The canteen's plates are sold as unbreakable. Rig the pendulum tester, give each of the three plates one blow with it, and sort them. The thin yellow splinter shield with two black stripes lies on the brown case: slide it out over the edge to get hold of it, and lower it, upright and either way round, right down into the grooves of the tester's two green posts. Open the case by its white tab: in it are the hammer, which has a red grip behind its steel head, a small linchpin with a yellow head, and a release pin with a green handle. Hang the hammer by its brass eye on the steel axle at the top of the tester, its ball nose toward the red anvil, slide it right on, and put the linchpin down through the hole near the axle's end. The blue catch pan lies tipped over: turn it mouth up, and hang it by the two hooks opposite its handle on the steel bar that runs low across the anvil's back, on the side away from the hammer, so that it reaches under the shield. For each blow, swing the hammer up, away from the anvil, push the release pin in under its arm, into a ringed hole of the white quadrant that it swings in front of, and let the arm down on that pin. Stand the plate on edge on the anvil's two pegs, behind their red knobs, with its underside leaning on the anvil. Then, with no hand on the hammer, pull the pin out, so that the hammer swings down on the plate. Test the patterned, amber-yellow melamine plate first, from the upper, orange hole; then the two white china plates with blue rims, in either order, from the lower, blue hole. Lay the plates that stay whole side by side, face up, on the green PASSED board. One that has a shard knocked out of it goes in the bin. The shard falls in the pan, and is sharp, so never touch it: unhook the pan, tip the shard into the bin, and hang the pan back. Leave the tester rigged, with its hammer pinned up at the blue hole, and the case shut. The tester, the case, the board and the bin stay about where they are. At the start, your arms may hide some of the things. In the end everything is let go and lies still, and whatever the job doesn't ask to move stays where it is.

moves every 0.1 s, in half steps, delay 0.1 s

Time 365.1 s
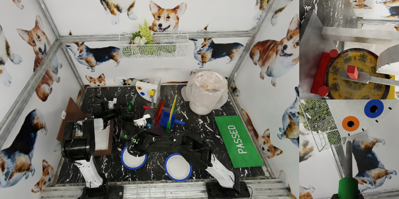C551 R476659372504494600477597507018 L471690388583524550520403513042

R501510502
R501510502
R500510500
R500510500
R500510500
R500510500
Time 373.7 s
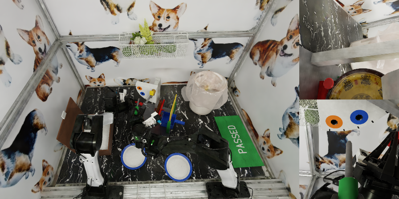C551 R482667369482503598514599499018 L483687400579529553540409489015

L463460506514500545490
L462454504515500546490
L458448506517498550490
L458444506519498553490
L458436506521498557490
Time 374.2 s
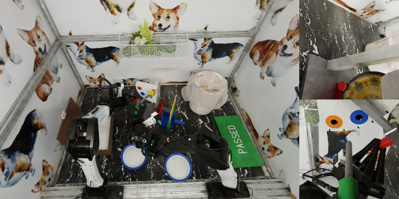C551 R482667369482503598514599499018 L477681402571542556560422482015

L462430504520498560490
R497504504499502498490 L464430501519496558490
R494506510499504498490 L470432500519496553490
R491508514499506498490 L476438497517496550490
R487510518499508498490 L480440497517498545490
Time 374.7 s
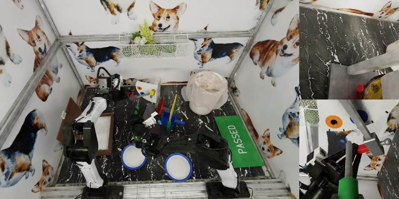C551 R482666369483503598514599499018 L472670404557555560579445475015

R483516520499510498490 L484442495516498544490
R483530520497512495490 L486444494515498542490
R488538515496512493490 L490454494513498534490
R489538514495512491490 L492458493512498532490
R492534515496512493490 L494462492512498528490
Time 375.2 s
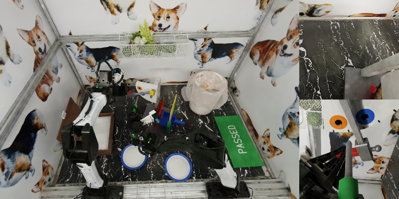C551 R480665371486503599513599499018 L470664404547561564588461472015

R492530515497510495490 L495464494511498526490
R490534516497512495490 L495472494508500520490
R490536519497512495490 L496478493507500517490
R489534514497510495490 L496482493505500513490
R489536514497510495490 L497484495505500513490
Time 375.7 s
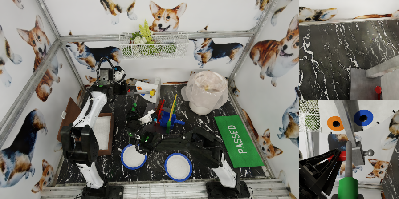C551 R479666374490503599513599499018 L470661404543562566590467472015

R490534516497512495490 L497484495506500512490
R489532514497510495490 L497484495506500512490
R494534510497508495490 L497484495506500512490
R497532508497508495490 L497484495506500512490
R497530506497506495490 L497484495506500511490
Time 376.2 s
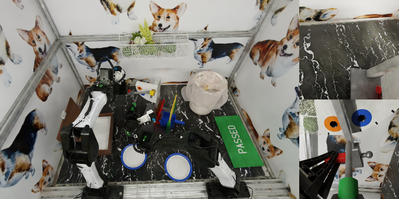C551 R478666375493503600513599498018 L470661404543562566590467472015

R497530506497506495490 L497484495506500512490
R494530505497504495490 L497486495506500511490
R494530505497504495490 L497488495505500509490
R494530505497504495490 L497490495502500508490
R495530507497504495490 L499490494502502508490
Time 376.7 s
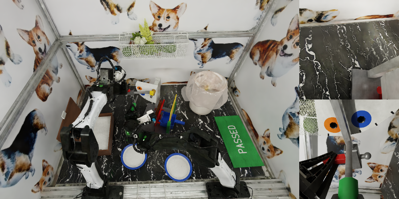C551 R478667375494503600513599498018 L470660404542562566591469472015

R494530505497504495490 L497490495502502508490
R494530505497504495490 L497490495504502507490
R494530505497504495490 L499490494504502507490
R494530505497504495490 L499490494504502507490
R494530505497504495490 L499492494504502507490
R496528505495504496490 L499490494504502507490
R499518503 L499490494504502507490
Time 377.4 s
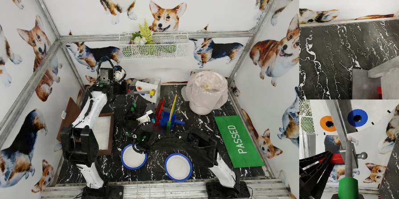C551 R478670375495504600516599497018 L470660404542562566591469472015

R501506502 L499490494504502507490
L499490494504502507490
R501496502 L499490494504502507490
R501496502 L500492496503502505490
R501496502 L500494496
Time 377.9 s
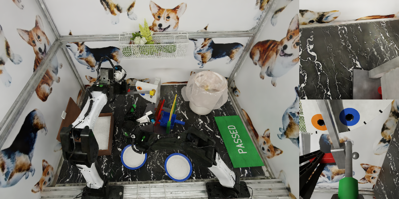C551 R478671375495505600517598496018 L470660404540562567591471472015

L500498496
L500498496
L500498496
L500498496
L500498496
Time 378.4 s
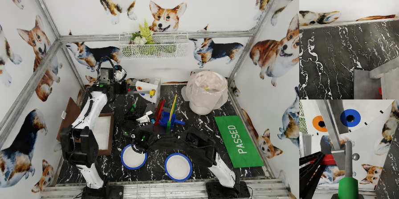C551 R478670376496505600515599496018 L470659404540562568592471472015

L500498496
L500498496
L500498496
hold
hold
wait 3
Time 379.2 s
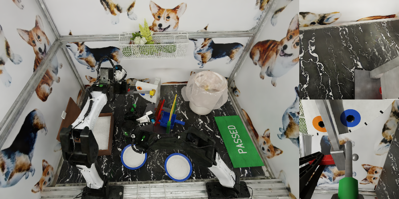C551 R478670376496505600515599496018 L470659404540562568592472471015

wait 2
R503500501
R505500504
R507500505502502499490
R508500507
R511500508
R511500508
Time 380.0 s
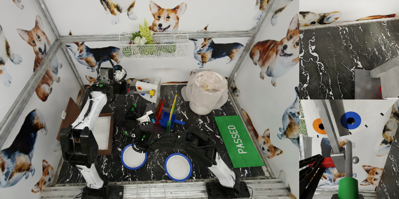C551 R479670377497505600514599496018 L470659404540562567592472471015

R511502508500502500490
R510502506
R510502506501502497490
R510502506
R510502506
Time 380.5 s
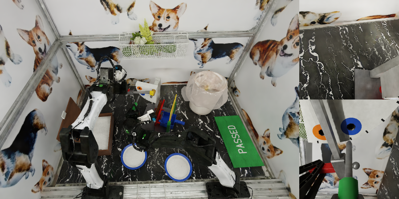C551 R480670378498504600514599496018 L470659404540562567592472471015

R511504508499502498490
R510504506
R510504506
R509504504
R509504504499502498490
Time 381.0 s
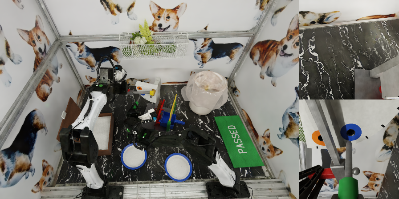C551 R481670380499504600514599496018 L470659404540562567592472471015

R508504503
R508504503
R509502504
R509504504
R509504504
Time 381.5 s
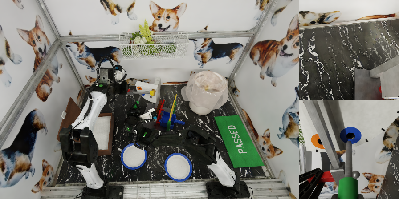C551 R482670381500504600514599496018 L470659404540562567592472471015

R509504504499502498490
R509504504
R507502505
R507502505
R505502506
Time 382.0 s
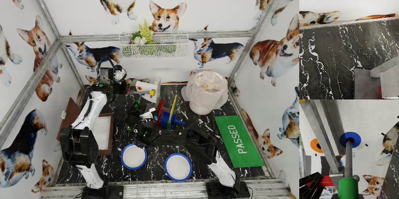C551 R483670382501504600514599496018 L470659404540562567592472471015

R505502506
R503502505
R503502505
R503502505
R502502508
R503502510
R502502508
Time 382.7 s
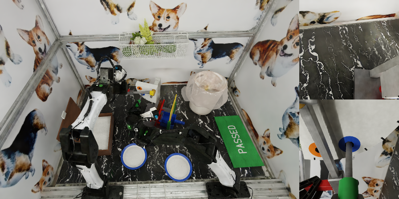C551 R484670383502505600514599495018 L470659404540562567592472471015

R501500506
R500500504
hold
hold
hold
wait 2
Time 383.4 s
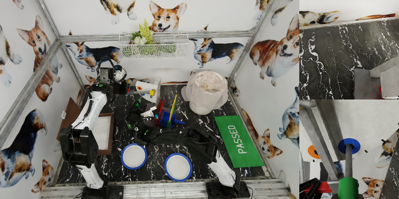C551 R484670384502505600514599495018 L470659404540562567592472471015

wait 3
R502500504
R503500510
R506500515
R507500517
R507500517
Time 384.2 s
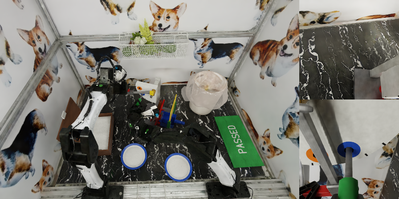C551 R485670386501505600514599495018 L470659404540562567592472471015

R507500517
R504500512
R504500507
L501510502497500495490
L501518502496500488490
